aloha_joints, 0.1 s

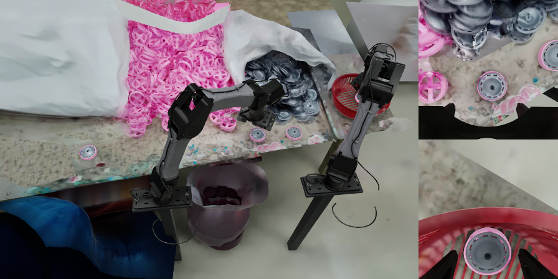R joints -31 123 95 -45 10 27, 398 -577 35, 15 -29 -95, -87 -50 1, 79. L joints -62 112 90 -50 -10 -31, 240 -63 89, 30 -17 -94, -49 -87 0, 84. Camera -520 193 1064, 58 -6 -81, -9 -100 0
[-1.076, 1.953, 1.576, -0.880, -0.168, -0.536, 0.91, -0.535, 2.154, 1.662, -0.779, 0.178, 0.476, 0.86]

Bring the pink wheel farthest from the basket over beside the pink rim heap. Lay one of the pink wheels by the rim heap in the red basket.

[-1.020, 1.786, 1.433, -0.931, -0.177, -0.561, 0.92, -0.534, 2.107, 1.686, -0.859, 0.176, 0.479, 0.86]
